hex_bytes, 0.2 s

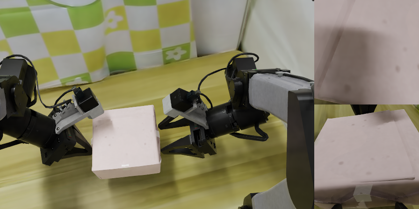R 18 627 358, -89 44 -7, -7 1 100, 53. L -139 645 339, 67 74 3, 35 -28 -90, 0. Camera 726, 0 82 57, 100 0 0

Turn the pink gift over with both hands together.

70E7E77FD7767228426F68237CA8D27D7746870FFF
